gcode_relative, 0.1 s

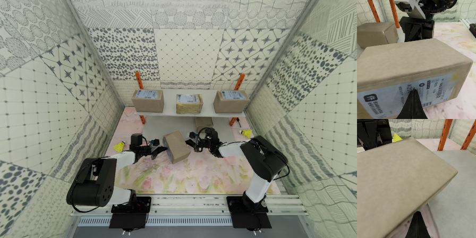R 327 8 91, 23 91 -34, 97 -23 7, 0. L 274 136 110, 22 -93 -29, -98 -21 -6, 0. Camera -36 57 783, 63 0 -77, 0 -100 0

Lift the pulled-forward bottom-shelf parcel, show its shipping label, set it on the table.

T1 G91 G1 X-2.3 Y-7.2 Z-2.7 A-1.0 B-0.7 C2.1 S0.0
T2 G91 G1 X-8.1 Y-11.8 Z-4.6 A0.7 B0.3 C-0.7 S0.2
